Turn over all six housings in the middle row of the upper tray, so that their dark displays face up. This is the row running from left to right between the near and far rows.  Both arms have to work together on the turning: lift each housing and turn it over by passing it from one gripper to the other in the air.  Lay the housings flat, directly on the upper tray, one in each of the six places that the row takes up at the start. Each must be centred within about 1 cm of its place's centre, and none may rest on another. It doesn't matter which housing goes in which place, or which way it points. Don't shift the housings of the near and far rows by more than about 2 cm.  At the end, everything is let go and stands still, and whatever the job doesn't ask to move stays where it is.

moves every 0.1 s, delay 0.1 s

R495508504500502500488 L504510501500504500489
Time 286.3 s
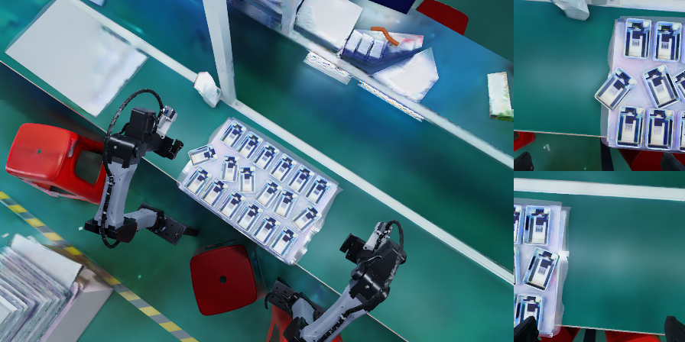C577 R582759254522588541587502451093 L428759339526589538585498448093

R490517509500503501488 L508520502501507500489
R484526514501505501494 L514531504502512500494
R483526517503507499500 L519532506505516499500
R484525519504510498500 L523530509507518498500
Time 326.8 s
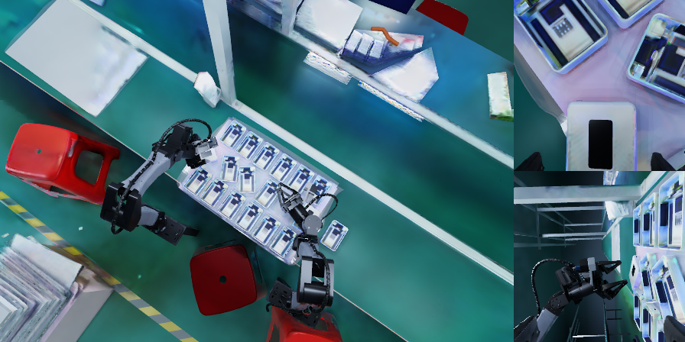C577 R520796306442501582499600498092 L449816343546587521530507405079

L521507486497476500500
L523504487499471500500
L523502491500467500500
L522501493500465499500
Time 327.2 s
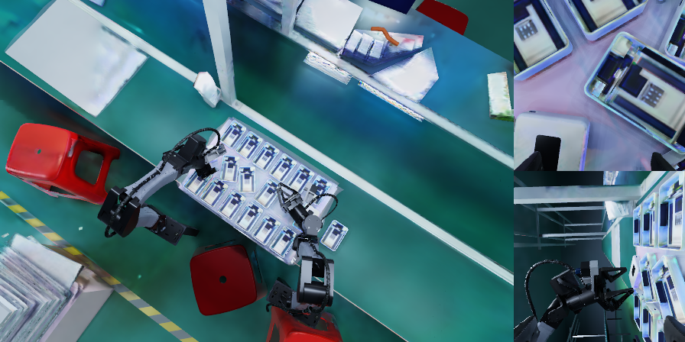C577 R520796306442501582499600498092 L458818334542588522543502410079

L521502494500463499500
L521502494500462499500
L522503495500462499500
L523502497500462499500
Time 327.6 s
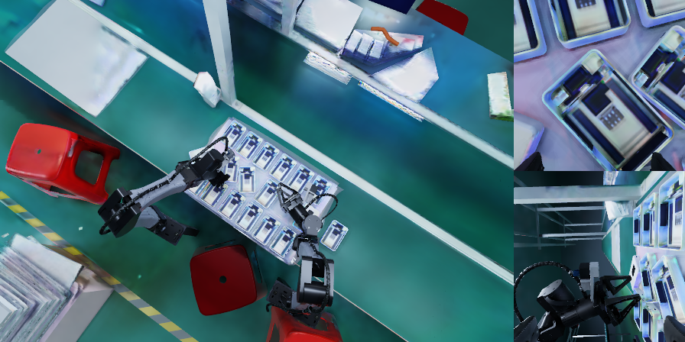C577 R520796306442501582499600498092 L467818326536589529565498424079

L523501496501462499500
L522501495501462500500
L520503493501462501500
L518504493501463501500
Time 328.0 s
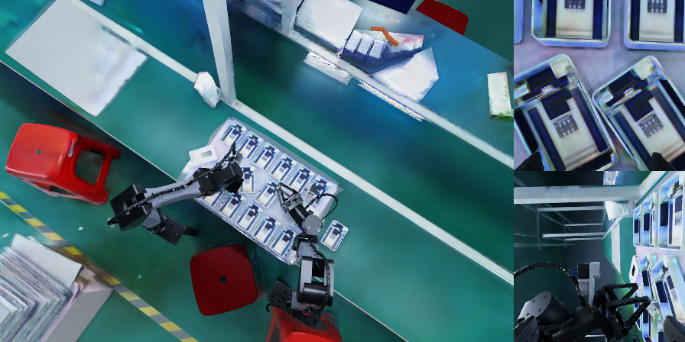C577 R520796306442501582499600498092 L478818320528589535584494447079

L513504494501466501500
L507504498502471502500
L503504500502475503500
L502504501503479504500
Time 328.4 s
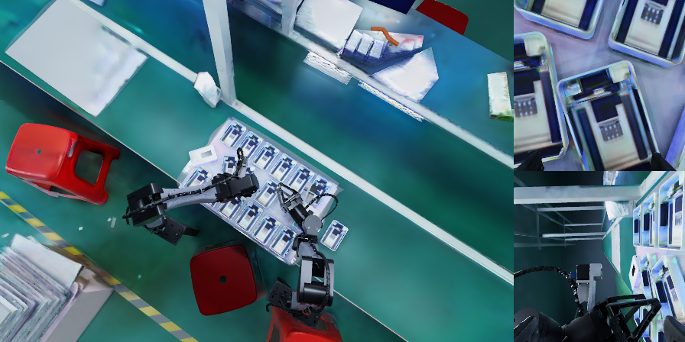C577 R520796306442501582499600498092 L486818314520590538595491472079

L501504501503483504500
L500505501504486504500
L498505503504488505500
L498505504504490505500
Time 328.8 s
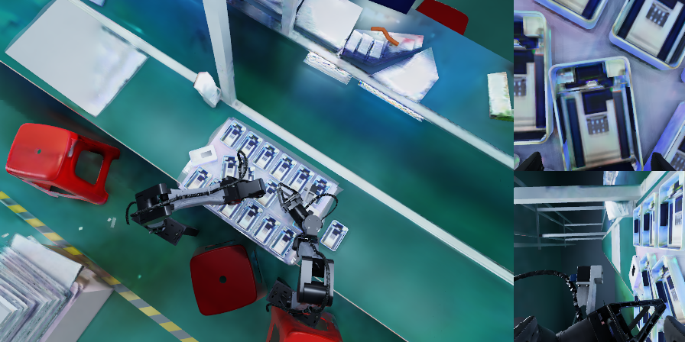C577 R520796306442501582499600498092 L489819312515591539598490486079

L499504504504491505500
L499504504505491505500
L500504504505492505500
L498505505505494505500
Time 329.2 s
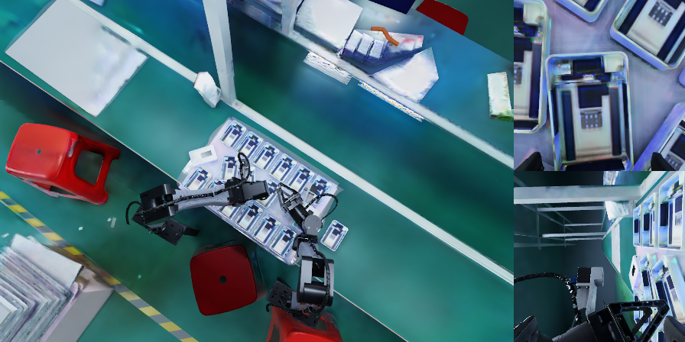C577 R520796306442501582499600498092 L491819311512591538599490493079

L495505507505495505500
L493504508505497505500
L494504509505498505500
L495504509505498505500
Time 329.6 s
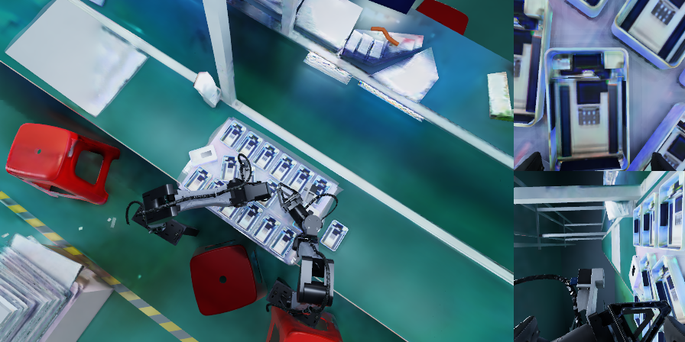C577 R520796306442501582499600498092 L491819310511592538599489497079

L495504509506498505500
L495504508505499505500
L497502506504499503500
L498500503
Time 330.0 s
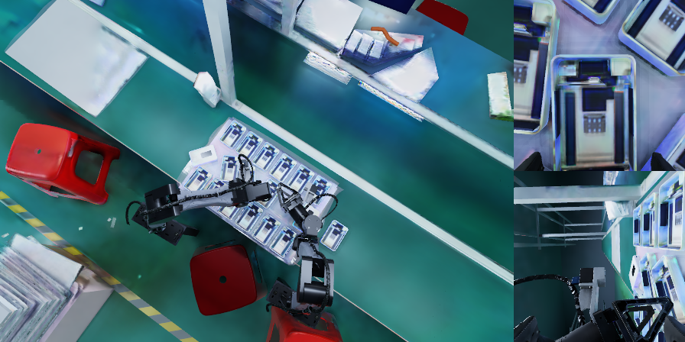C577 R520796306442501582499600498092 L490820312507591542600493498079

hold
hold
hold
hold
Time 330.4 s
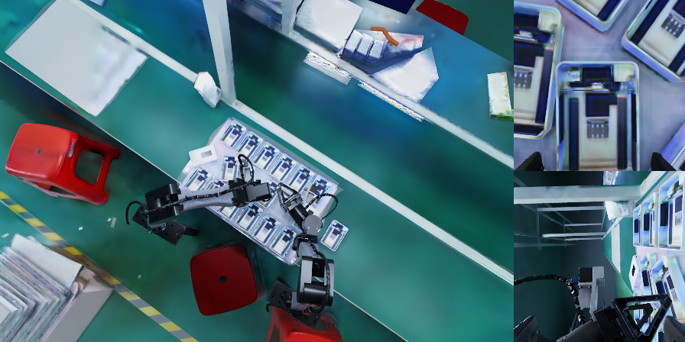C577 R520796306442501582499600498092 L489820312506590544600494498079

hold
L501505498499500502500
L501509498499500503500
L501511498498500504500
L499512499498500504500
L500510499499500503500
L500510499499499503500
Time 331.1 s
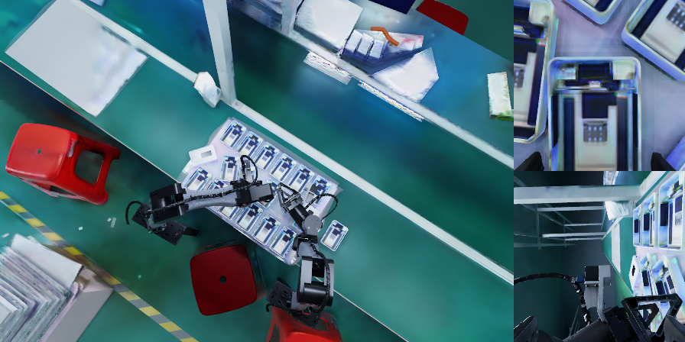C577 R520796306442501582499600498092 L490823312503590543600497498079

L500510499499499503500
L500507499
L499504499
L499502499
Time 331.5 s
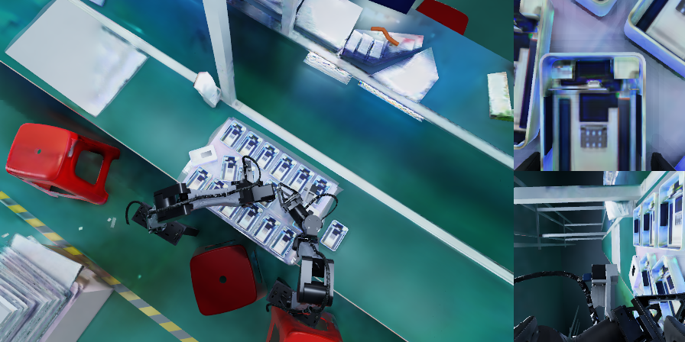C577 R520796306442501582499600498092 L490825312501591542600500499079

hold
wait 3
L499501499499500501482
L499500499499500500482
L500491500500500497490
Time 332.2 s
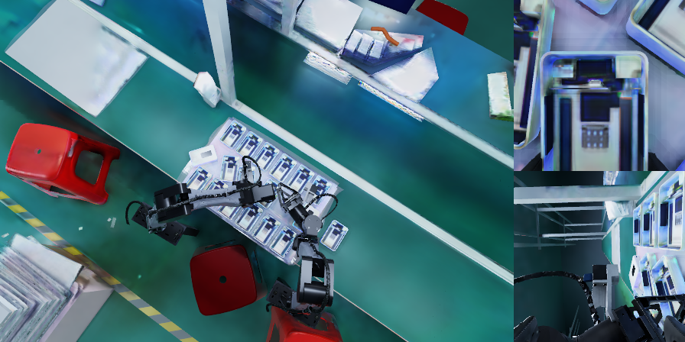C577 R520796306442501582499600498092 L490826312500591542600500499069

L501482500501500495495
L501473500501500492495
L501464500502500489495
L501468500502500490505
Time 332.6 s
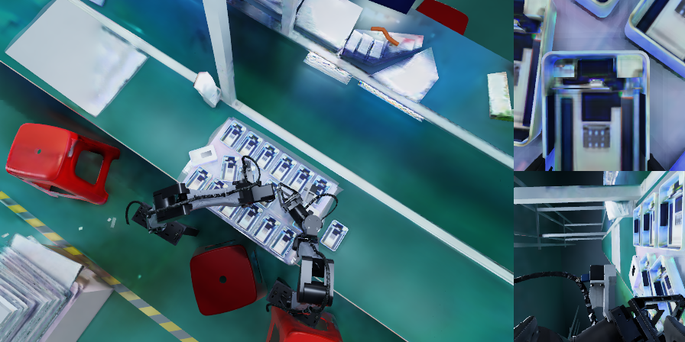C577 R520796306442501582499600498092 L491823312502590543600498499067

L499479499501500494500
L496492499
L496497499
L497497499
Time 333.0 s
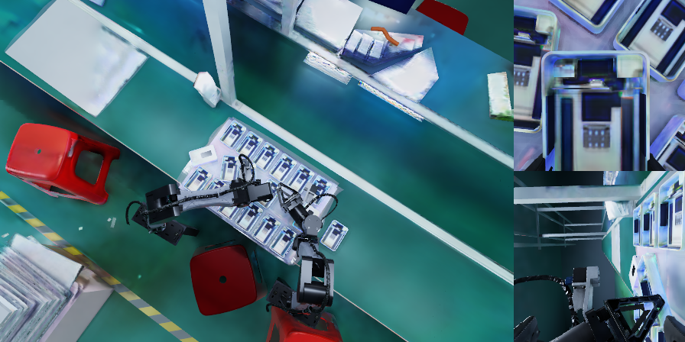C577 R520796306442501582499600498092 L491817312507590544600493499067

L497496499
L497496499
L499495499
L501495500
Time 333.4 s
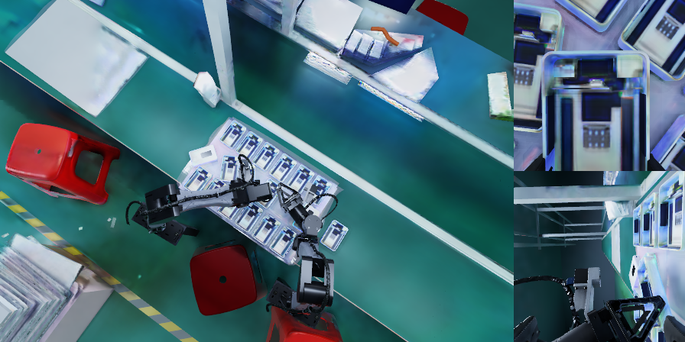C577 R520796306442501582499600498092 L490818312506590544600493499067

L501497500
hold
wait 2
L502499499499501497500
L503497499498502494500
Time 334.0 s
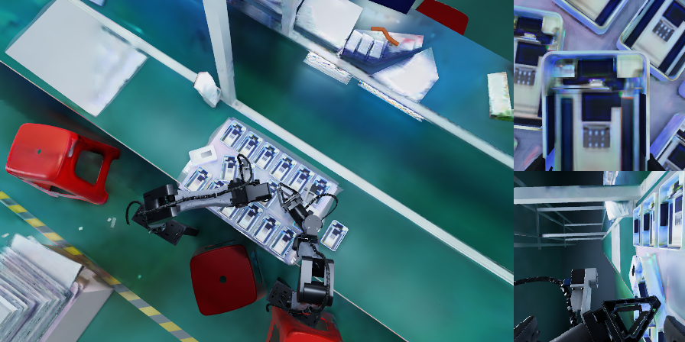C577 R520796306442501582499600498092 L490817312507590544600492499067

L506492497496504487500
L511487496495506481500
L516484495494508476500
L520483496494509473500
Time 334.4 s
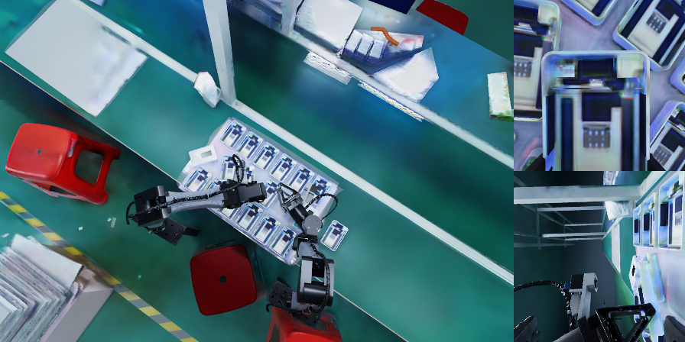C577 R520796306442501582499600498092 L489815309519590540598481497067

L524483496493510472500
L526483495493510471500
L528481495493510470500
L529479494493511469500
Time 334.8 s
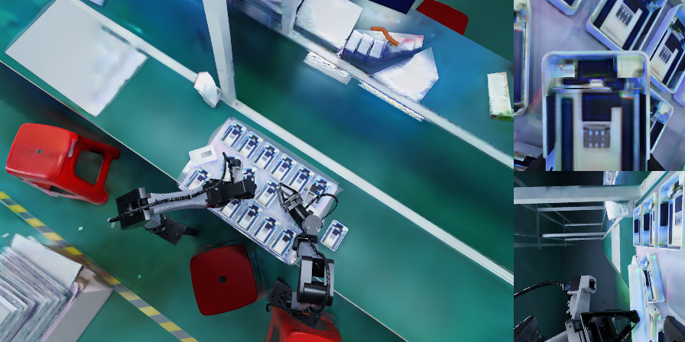C577 R520796306442501582499600498092 L491811308542585532590458493067

L529476494494511468500
L530473494494511467500
L530471493495511467500
L531468494495511466500
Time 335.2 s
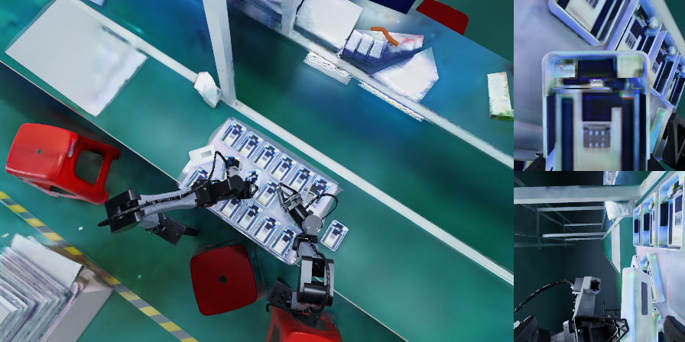C577 R520796306442501582499600498092 L494809305564574521576436492067

L530466494495511465500
L529463494495511464500
L528462493495511464500
L527461493495511463500
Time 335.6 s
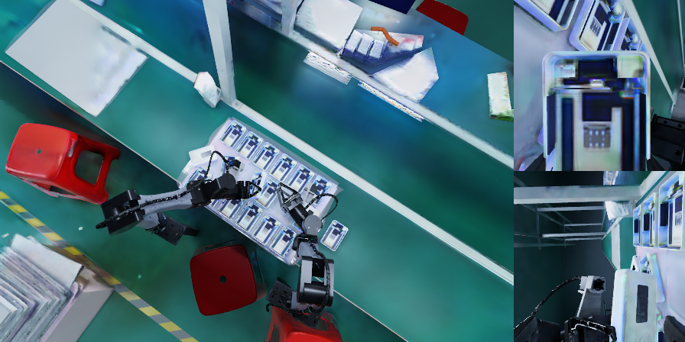C577 R520796306442501582499600498092 L498806303582556511557418492067

L526465494495511463500
L523471494495511463500
R499500500 L519474495495511464500
R499499500 L515469496496511463500
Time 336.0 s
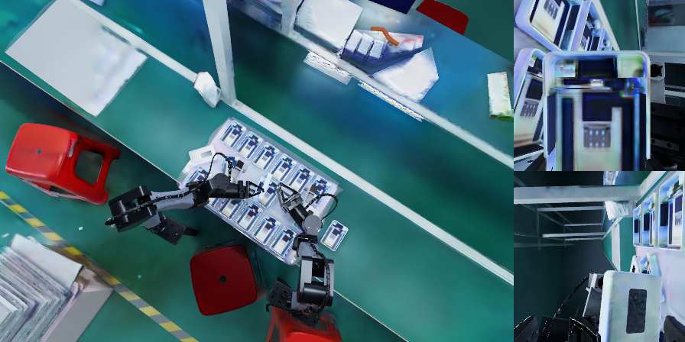C577 R520796306442501582499600498092 L503804301594534501534406497067

R499498500 L512464498499509467500
R499498499 L508462498501508471500
R493498503 L505464498503506477500
R487498507 L502472498504504483500
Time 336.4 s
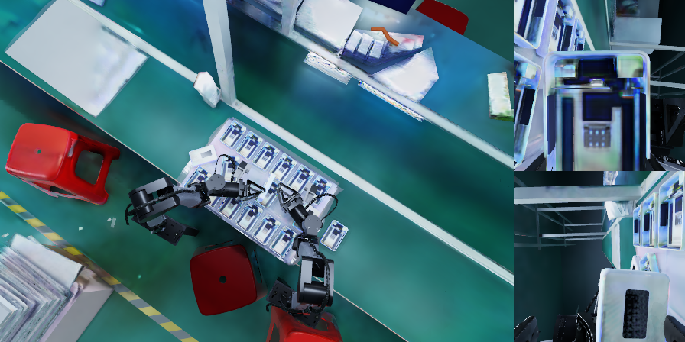C577 R520796306442501582499600498092 L506802300599512494512401503067

R488498507 L501481499504503489500
R487499508 L500488500503503493500
R491503508 L500492500503503494500
R491504509 L500493500502502495500
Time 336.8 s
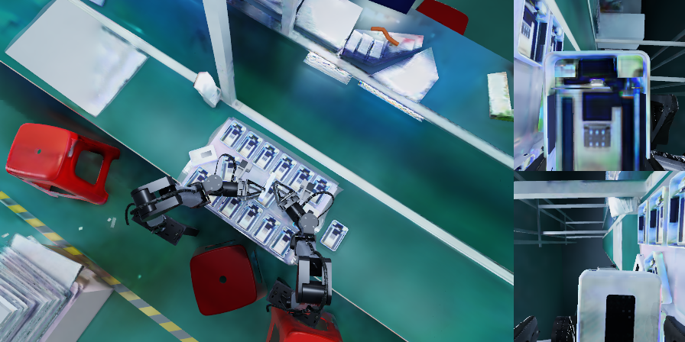C577 R516795307441500581500600499092 L506798300600504493504400501067

R492504508 L501494500502501496500
R493503507 L501494500502501497500
R493502506 L501495500502501498500
R492502506 L501498501
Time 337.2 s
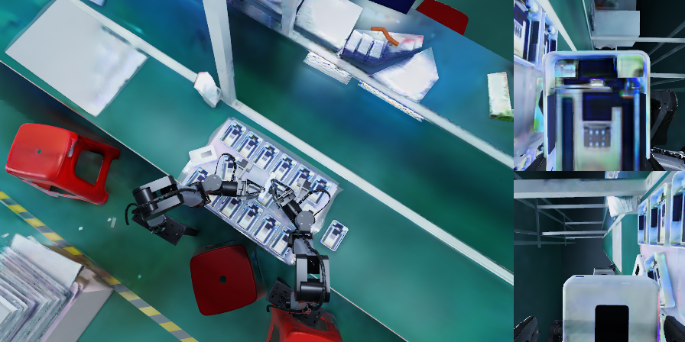C577 R514795309441501581500600499092 L506797300600501491501400500067

R493502506
R495503505
R498503503
R499503502 L501499501
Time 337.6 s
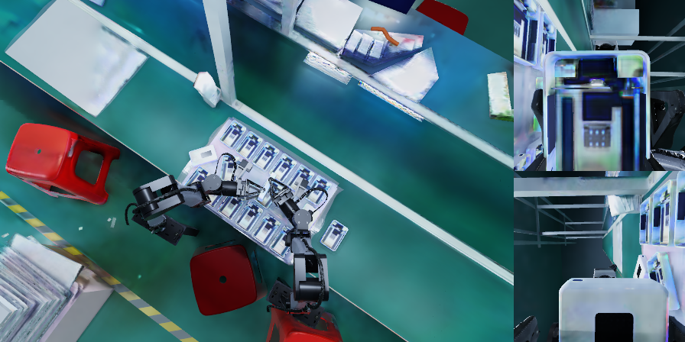C577 R512795310442501581500600499092 L506797300600501491501400500067

R499503502
R499503501
R499502501
R499502501
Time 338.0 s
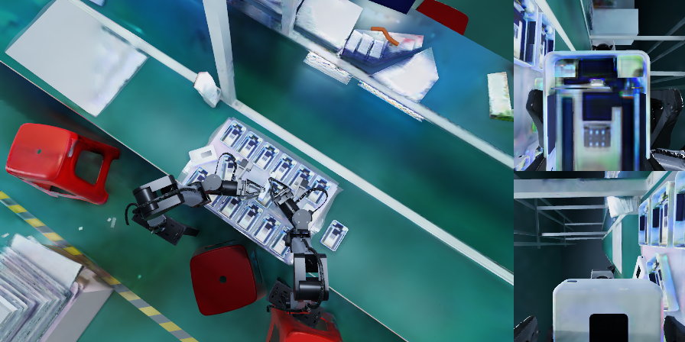C577 R512796311442501581500600498092 L507796300600500491500400499067

hold
hold
hold
hold
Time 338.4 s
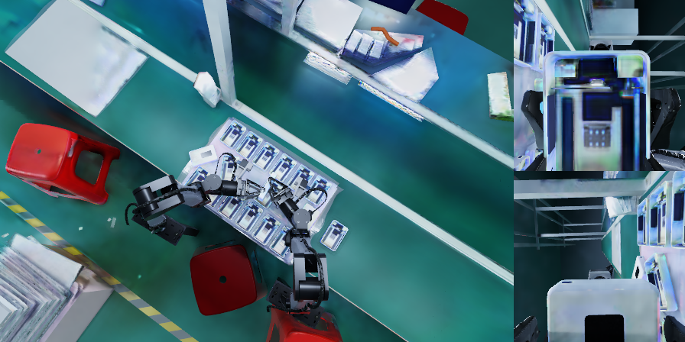C577 R512796311442502582500600498092 L507796300600500491500400499067

R500501500500500500468
R500503500500500500468
R500503500500500500483
R500501500501500500494
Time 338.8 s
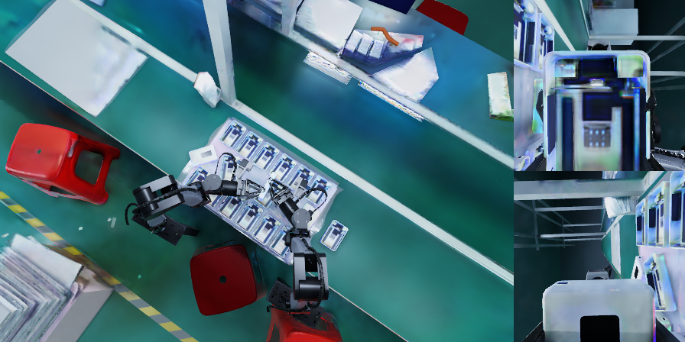C577 R512797311442502582499600497067 L507796300600500491500400499067

R500500500501500500494
R500500499501500500494
R500499499501500499504
hold
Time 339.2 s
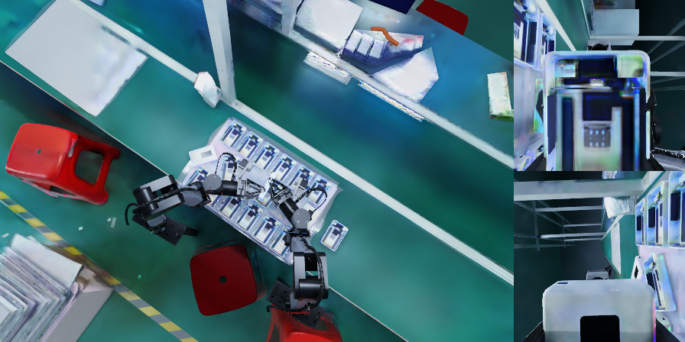C577 R512797311442502582499600497067 L507796300600501491501400499067

L500499500500500499527
L500499500500500499527
R504499497 L491499505500500499516
R509499494 L482500510
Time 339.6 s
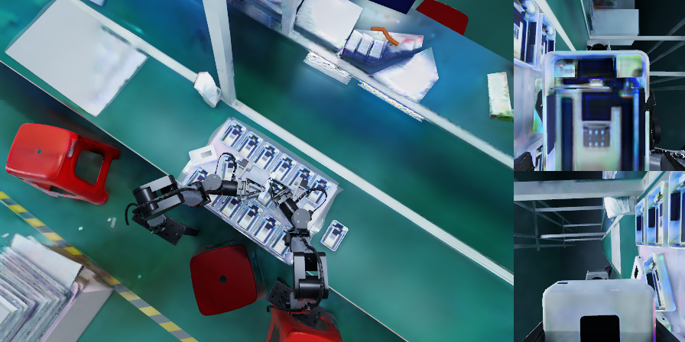C577 R512797311442502582499600497067 L506796300600500491500400499092

R512500492498500495500 L473501518
R512500491496500490500 L469501519
R511497490493500485500 L469498521500503499500
R509495489491500482500 L469495521501505498500
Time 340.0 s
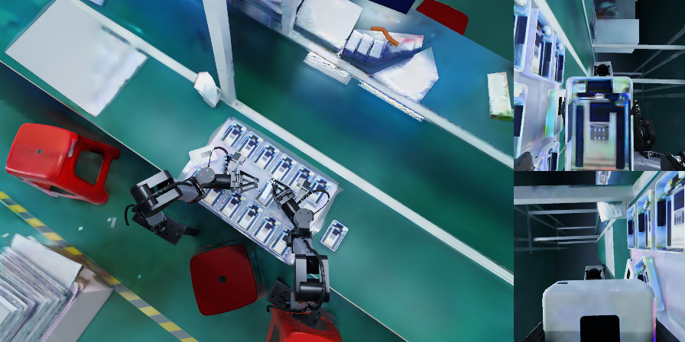C577 R514798310444508583504600493067 L499798310600501496501400500092

R507500491491499483500 L475496513500506499500
R510506493489500482500 L475497513500506499500
R513511492486501480500 L475499514500506499500
R512509492488502483500 L479499512500506499500
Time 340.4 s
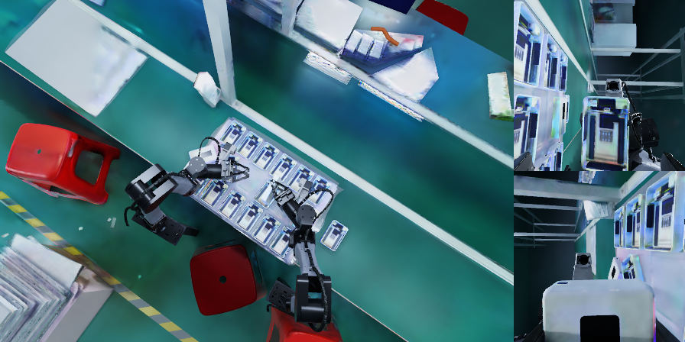C577 R516797308446523581521597487067 L491797319600500496500400500092

R514509491488502481500 L484500509500505499500
R516513489487503479500 L489501503500506500500
R517516488485503476500 L493502499499505500500
R518515487485502475500 L496502498499504500500
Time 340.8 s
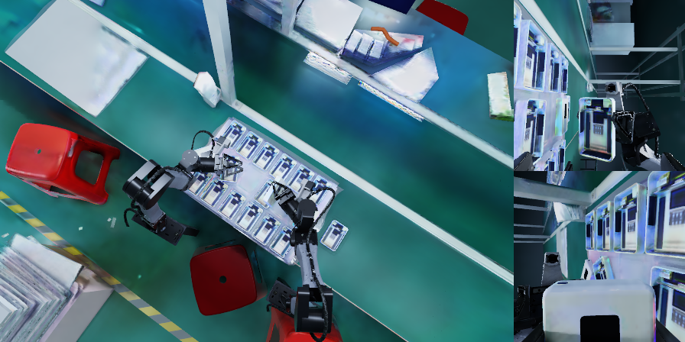C577 R519800306453542578538589475067 L486797324600499495499400499092

R518514486485502474500 L499502496499504501500
R517515485485502473500 L500502496499503501500
R517515483484502473500 L500502497
R519513483485502473500 L499503497
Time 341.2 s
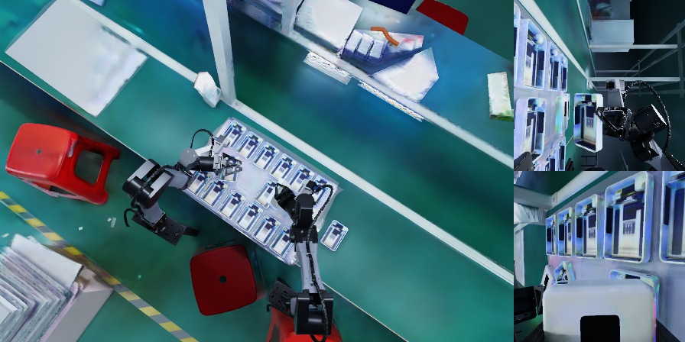C577 R524805304468563571557573462067 L485797324600499493499400498092

R521512484485503473500 L499502498
R521514484484503473500 L499502499
R520517485483503473500
R520519485483504473500
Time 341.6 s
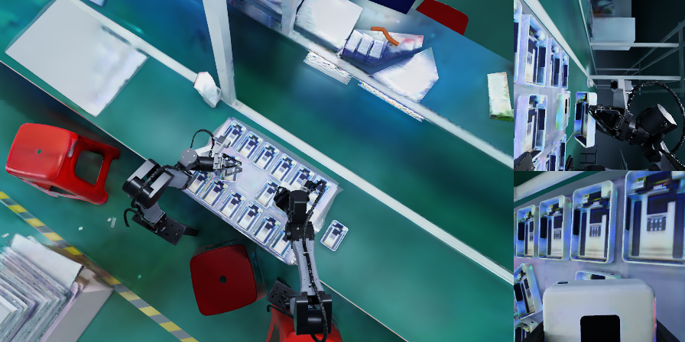C577 R527807302486577563573551454067 L485797324600500491500400500092

R518519486483504473500
R517517487483504473500
R514513490486504476500
R514511490488504480500
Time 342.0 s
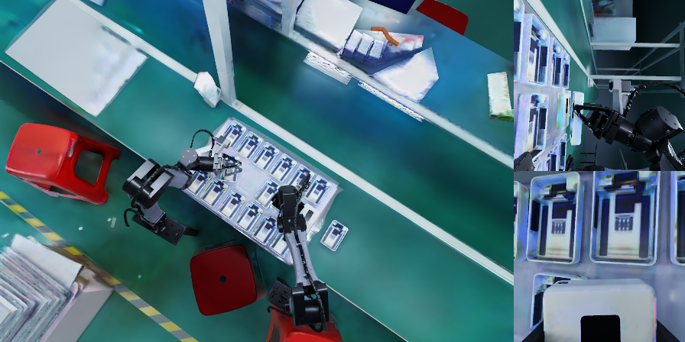C577 R529813300507586550582524448067 L485798324600500491500400500092

R513515490489504486500
R512518492490503491500
R509515493492503494500
R507514493493502496500
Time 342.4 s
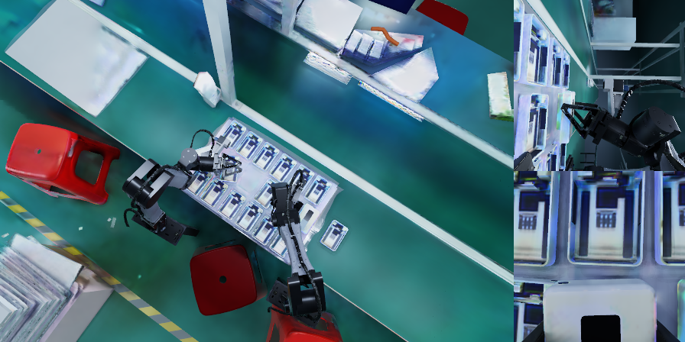C577 R531818299519589542583508445067 L485798324600500491500400500092

R505510495494502497500
R504510496495502497500
R504509496495501497500
R504506496496501498500
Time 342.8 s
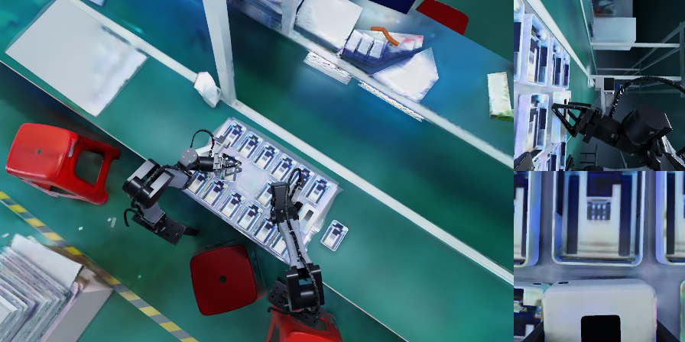C577 R532822298521590537583504444067 L485798324600500491500400500092

R502505497496501498500
R501505498496501498500
R500506499496501498500
R500505497496501498500
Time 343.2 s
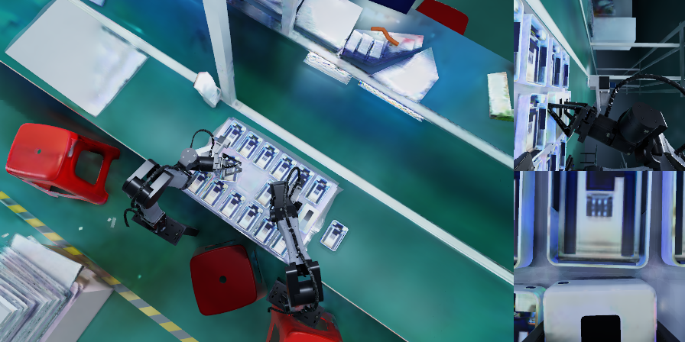C577 R531824299521591536583502445067 L485797324600500491500400500092

R502503496497501498500
R503501496498501498500
R504499496498501498500
R504499496498501498500
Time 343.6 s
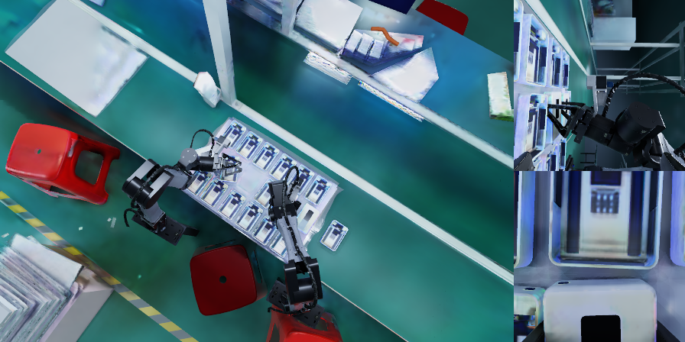C577 R531826299521591535584501445067 L485797324600500491500400500092

R504499496
R504500496498501499500
R503500496
R503500497
R502499498
hold
